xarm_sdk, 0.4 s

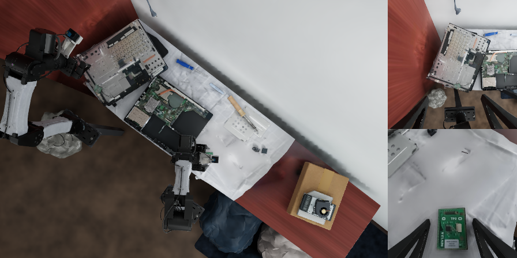R 251 -275 13, 34 -51 -79, -84 -54 -1, 79. L 271 356 302, 43 0 -90, 0 -100 0, 94. Camera 282 -170 1265, 3 2 -100, 59 -81 0
right.set_servo_cartesian([251.4, -274.5, 13.2, -179.2, -38.0, -57.8])
right.set_gripper_position(706)
left.set_servo_cartesian([270.9, 355.9, 301.8, 179.9, -25.5, -0.2])
left.set_gripper_position(845)

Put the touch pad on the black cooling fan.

right.set_gripper_position(348)
left.set_servo_cartesian([270.7, 355.9, 302.1, 180.0, -25.5, -0.3])
left.set_gripper_position(850)
